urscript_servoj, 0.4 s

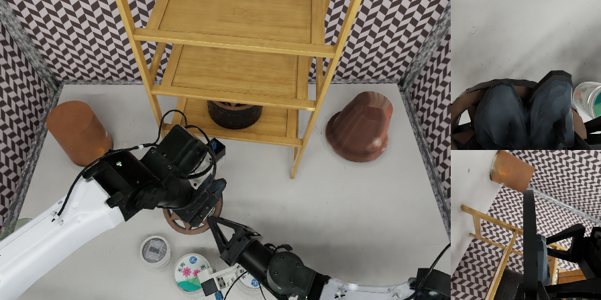R joints 64 85 19 63 17 -114, 215 21 182, 68 73 -6, -27 32 91, 9. L joints -44 88 82 -60 0 -2, 259 58 207, 28 -29 -92, -68 -74 3, 73. Camera 2 -8 830, 51 1 -86, 1 -100 -1
servoj([1.1213, 1.4827, 0.3328, 1.1066, 0.2947, -1.9947]) # right
rq_move(230) # right
servoj([-0.7665, 1.5298, 1.4273, -1.0476, 0.0042, -0.0282]) # left
rq_move(57) # left

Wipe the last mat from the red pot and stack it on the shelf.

servoj([1.0922, 1.4368, 0.3301, 1.1280, 0.2535, -2.0085]) # right
rq_move(255) # right
servoj([-0.7583, 1.3173, 1.1474, -0.9945, 0.0131, -0.0153]) # left
rq_move(168) # left
